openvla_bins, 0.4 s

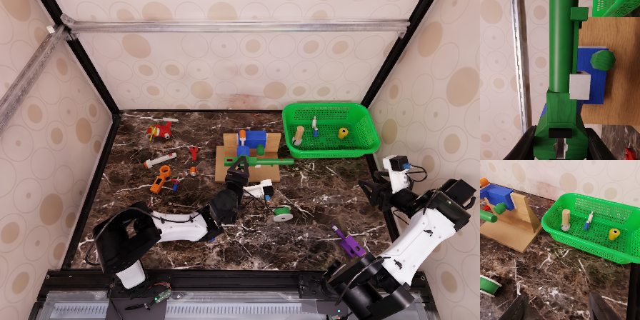R 379 57 732, -39 -44 81, 90 -35 25, 53. L 8 14 823, 25 -83 50, 0 52 85, 42. Camera 912, 0 -53 -85

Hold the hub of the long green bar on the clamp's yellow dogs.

127 127 128 128 128 127 142 128 128 128 128 129 129 0
